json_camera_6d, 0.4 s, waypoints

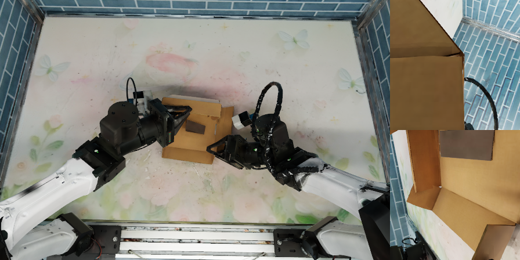R 56 60 800, -82 1 57, 53 38 76, 45. L -20 -47 703, 78 -41 48, 6 -71 -70, 2. Camera 839, 0 -36 -93
{"right": {"position": [0.056, 0.060, 0.800], "rotation": [0.204, -0.926, 0.319, 0.529, 0.378, 0.760], "gripper": 0.045}, "left": {"position": [-0.020, -0.047, 0.703], "rotation": [-0.623, -0.574, 0.531, 0.058, -0.712, -0.700], "gripper": 0.002}}

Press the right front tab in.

{"right": {"position": [0.054, 0.055, 0.800], "rotation": [0.215, -0.924, 0.315, 0.534, 0.381, 0.755], "gripper": 0.046}, "left": {"position": [-0.020, -0.047, 0.703], "rotation": [-0.624, -0.574, 0.529, 0.060, -0.711, -0.700], "gripper": 0.000}}
